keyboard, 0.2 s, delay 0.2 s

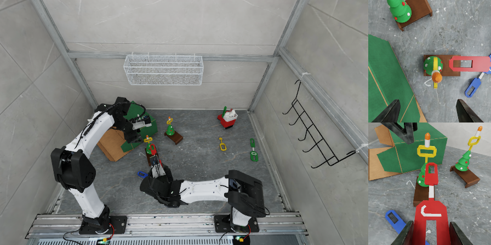R -111 733 339, -28 43 86, 94 -7 34, 43. L -218 692 491, 38 91 15, 34 1 -94, 70. Camera 876, 2 76 65, 100 -2 0

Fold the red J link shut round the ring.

R> a1 w3 x43
